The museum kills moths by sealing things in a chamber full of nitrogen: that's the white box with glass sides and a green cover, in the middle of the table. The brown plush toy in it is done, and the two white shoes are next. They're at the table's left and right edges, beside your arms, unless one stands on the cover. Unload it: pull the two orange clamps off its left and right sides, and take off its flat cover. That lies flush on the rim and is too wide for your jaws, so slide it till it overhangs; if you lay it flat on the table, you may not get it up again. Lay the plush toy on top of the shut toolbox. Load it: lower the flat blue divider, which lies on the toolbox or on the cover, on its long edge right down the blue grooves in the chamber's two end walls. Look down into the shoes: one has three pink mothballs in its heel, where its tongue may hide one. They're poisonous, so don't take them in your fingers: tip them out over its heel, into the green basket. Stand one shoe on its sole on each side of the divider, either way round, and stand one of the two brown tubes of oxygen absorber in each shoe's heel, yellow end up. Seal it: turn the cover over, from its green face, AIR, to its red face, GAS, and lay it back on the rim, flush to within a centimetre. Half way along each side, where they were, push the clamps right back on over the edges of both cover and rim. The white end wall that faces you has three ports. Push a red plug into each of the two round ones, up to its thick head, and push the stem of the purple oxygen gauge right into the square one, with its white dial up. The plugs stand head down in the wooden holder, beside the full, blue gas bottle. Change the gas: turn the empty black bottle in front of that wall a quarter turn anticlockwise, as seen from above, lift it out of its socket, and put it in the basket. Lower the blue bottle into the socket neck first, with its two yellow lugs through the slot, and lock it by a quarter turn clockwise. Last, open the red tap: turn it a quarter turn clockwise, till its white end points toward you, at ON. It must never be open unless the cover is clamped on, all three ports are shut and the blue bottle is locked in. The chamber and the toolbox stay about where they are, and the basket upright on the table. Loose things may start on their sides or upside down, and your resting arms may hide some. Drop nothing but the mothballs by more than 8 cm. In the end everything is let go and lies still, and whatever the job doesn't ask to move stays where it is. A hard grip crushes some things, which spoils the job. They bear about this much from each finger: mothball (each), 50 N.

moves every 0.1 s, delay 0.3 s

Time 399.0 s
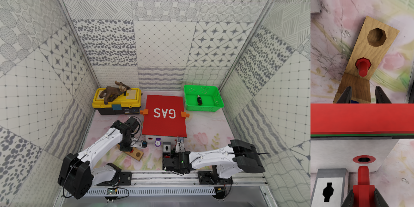C551 R538704323505564577600500494025 L462703321500600501490501401034

R499501503
R499502503
R499503503
R499503503
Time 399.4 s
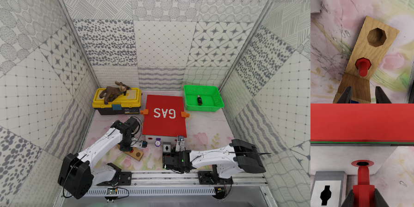C551 R539704325506564577600497494025 L462703321500600501490501401034

R499503503
R500503503
R500503503
R500503503
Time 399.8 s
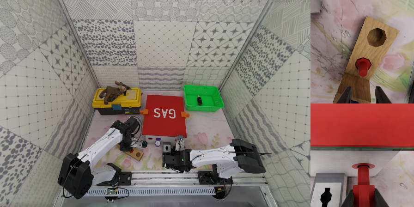C551 R539704326506564577600497495025 L462703321500600501490501401034

R501504504
R500500500500500500490
hold
hold
